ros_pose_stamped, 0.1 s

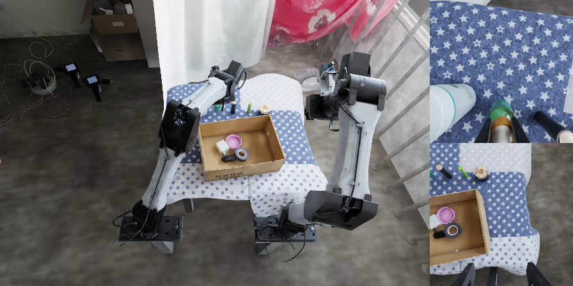R 273 -278 318, 49 -1 -87, -1 -100 1, 53. L 514 6 93, 51 14 -85, 26 -97 0, 20. Camera -198 34 901, 52 -2 -85, 1 -100 2
right_pose: {position: {x: 0.2729, y: -0.2784, z: 0.3185}, orientation: {x: 0.968, y: -0.004, z: 0.251, w: 0.005}}
right_gripper: {position: 0.0528}
left_pose: {position: {x: 0.5136, y: 0.0059, z: 0.0931}, orientation: {x: -0.954, y: -0.125, z: -0.270, w: 0.036}}
left_gripper: {position: 0.0203}

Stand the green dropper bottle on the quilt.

right_pose: {position: {x: 0.2746, y: -0.2784, z: 0.3168}, orientation: {x: 0.969, y: -0.005, z: 0.247, w: 0.003}}
right_gripper: {position: 0.0530}
left_pose: {position: {x: 0.5144, y: 0.0055, z: 0.0944}, orientation: {x: -0.954, y: -0.127, z: -0.271, w: 0.034}}
left_gripper: {position: 0.0000}
